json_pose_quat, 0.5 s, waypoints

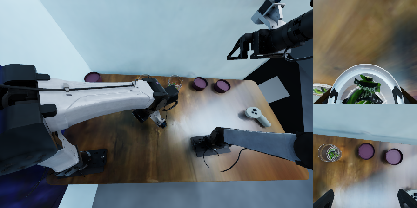R 269 -356 307, 48 -1 -88, -2 -100 1, 95. L 193 18 50, 25 20 -95, -64 76 -1, 80. Camera 6 7 520, 42 -11 -90, -12 -99 6
{"right": {"position": [0.269, -0.356, 0.307], "rotation": [0.005, 0.969, -0.007, 0.245], "gripper": 0.095}, "left": {"position": [0.193, 0.018, 0.050], "rotation": [0.154, -0.339, 0.927, 0.052], "gripper": 0.080}}

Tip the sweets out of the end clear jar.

{"left": {"position": [0.191, 0.022, 0.051], "rotation": [0.154, -0.339, 0.926, 0.062], "gripper": 0.060}}
